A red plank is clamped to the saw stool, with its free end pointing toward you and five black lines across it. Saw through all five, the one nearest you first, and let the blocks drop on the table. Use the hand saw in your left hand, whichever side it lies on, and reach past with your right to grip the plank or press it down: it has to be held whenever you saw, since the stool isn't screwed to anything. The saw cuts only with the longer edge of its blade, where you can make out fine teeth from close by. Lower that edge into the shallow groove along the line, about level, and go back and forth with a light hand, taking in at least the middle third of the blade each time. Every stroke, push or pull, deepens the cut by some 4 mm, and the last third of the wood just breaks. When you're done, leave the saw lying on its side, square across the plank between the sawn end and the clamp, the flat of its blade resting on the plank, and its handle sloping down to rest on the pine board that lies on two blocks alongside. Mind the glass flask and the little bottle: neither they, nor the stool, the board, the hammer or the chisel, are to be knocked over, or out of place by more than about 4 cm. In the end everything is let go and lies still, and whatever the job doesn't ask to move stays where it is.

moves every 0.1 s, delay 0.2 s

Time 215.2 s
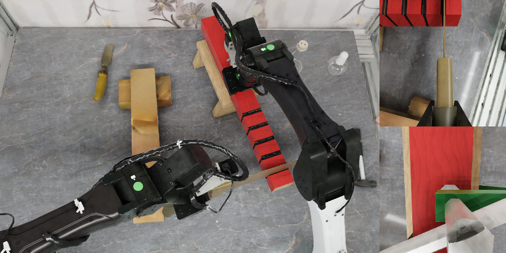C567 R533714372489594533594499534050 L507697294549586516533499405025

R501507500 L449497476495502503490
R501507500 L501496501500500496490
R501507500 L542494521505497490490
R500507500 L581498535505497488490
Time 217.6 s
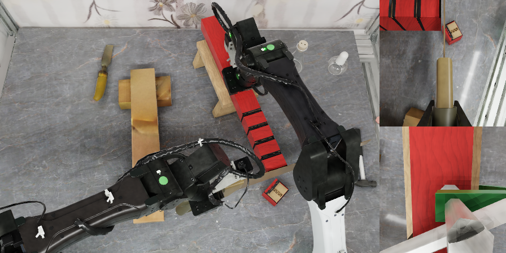C567 R533714372489594533594499534050 L519704298549586514532498405025

R500507500 L404489457493503508490
R500507500 L429490468495502504490
R500507500 L453492479496502500490
R500507500 L495493498500500495490
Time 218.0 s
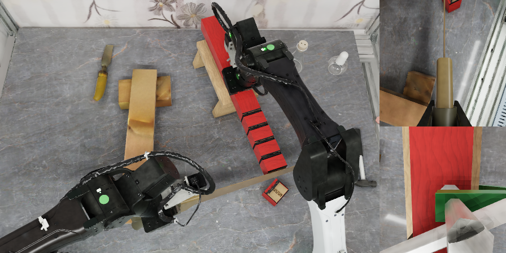C567 R533714372489594533594499534050 L494701289544589513532498405025

R500507500 L525494514503498492490
R500507500 L555498524504498491490
R500507500 L576499533505497490490
R501507500 L585496535505498490490
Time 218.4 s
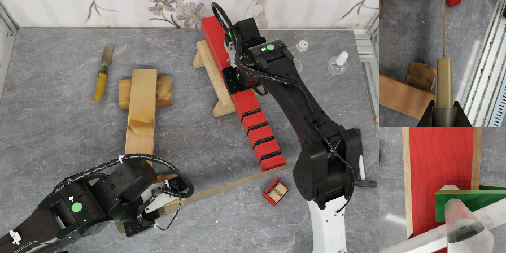C567 R533714372489594533594499534050 L488699288546588514533498406025

R501507500 L587490536505498489490
R500507500 L571485530506499490490
R500507500 L554484523505500492490
R500507500 L527475511503500495490
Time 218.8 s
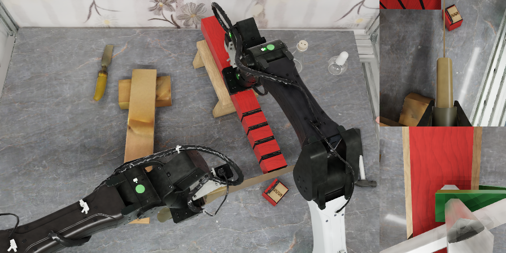C567 R533714372489594533594499534050 L512704296548586514533497406025

R501507500 L510466503
R500507500 L499457499500500500490
R500507500 L493454496498500502490
R500507500 L494455498499500501490
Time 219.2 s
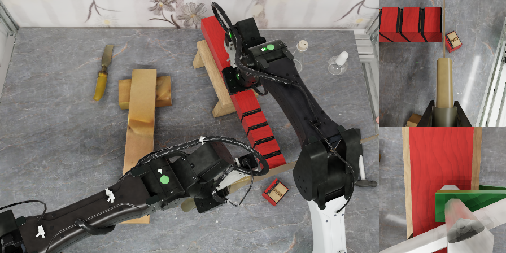C567 R533714372489594533594499534050 L522699300552583517532499405025

R500507500 L496461501499501500490
R500507500 L498476510500504498490
R500507500 L501486519501507496490
R501507500 L494501527500503498490
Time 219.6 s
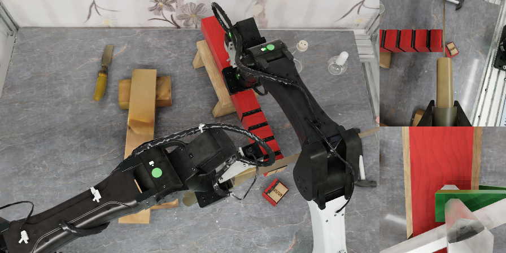C567 R533714372489594533594499534050 L523686300555582518532499405025

R501507500 L489508531500498500490
R501507500 L494503521
R500507500 L498499509
R500507500 L502498502
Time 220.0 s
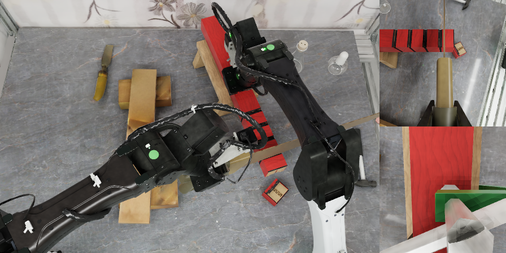C567 R533714372489594533594499534050 L520686307554582518532499405025

R500507500 L502499500500503499490
R500507500
R500507500
R500507500 L502499499
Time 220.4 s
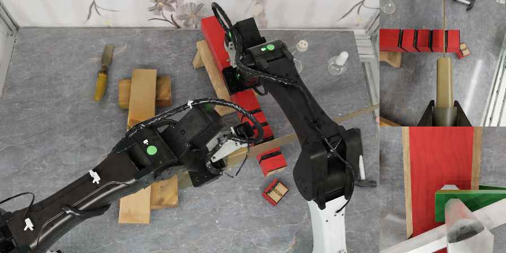C567 R533714372489594533594499534050 L519686310554582519534500406025

R500507500 L501498499
R500507500 L501498500
R500507500 L501498500
R500507500 L500498501
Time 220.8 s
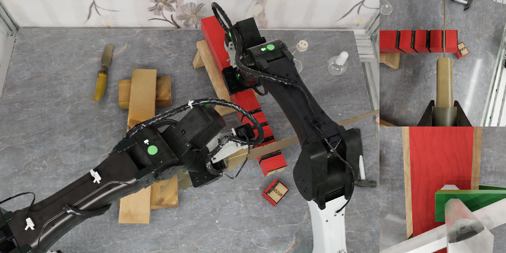C567 R533714372489594533594499534050 L520687309555582518532499405025

R500507500 L500498501
R501507500 L500498501
R501507500 L502501504501499498490
R500507500 L505504507502500496490
R500507500 L504513507502500496490
R500507500 L502523506
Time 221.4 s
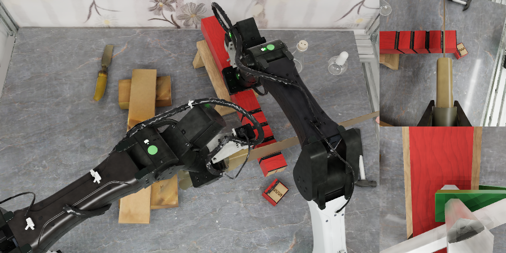C567 R533714372489594533594499534050 L520686309555582517531499405025

R500507500 L498525501500500501505
R500507500 L496520499499500501500
R500507500 L497511499499500501507
R500507500 L496508498
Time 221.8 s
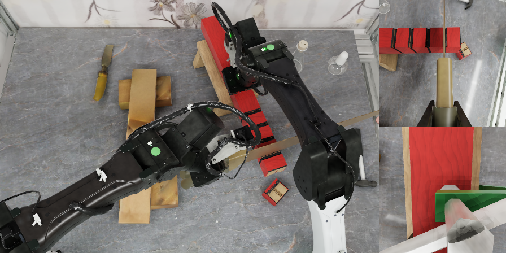C567 R533714372489594533594499534050 L521693311556581518531499405025

R500507500 L495504498499499502500
R500507500 L494503497
R500507500 L495498497
R501507500 L495495497
R501507500 L496492498499499501490
R500507500 L497489498
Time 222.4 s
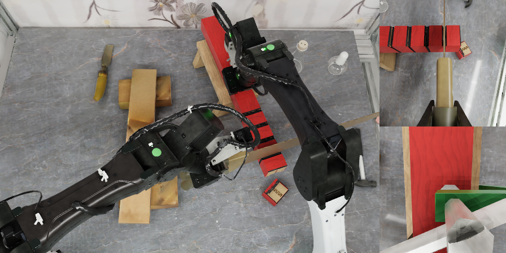C567 R533714372489594533594499534050 L521694311556581517531499405025

R500507500 L498484498
R500507500 L498480498
R501507500 L499479497
R500507500 L499480497499498501490
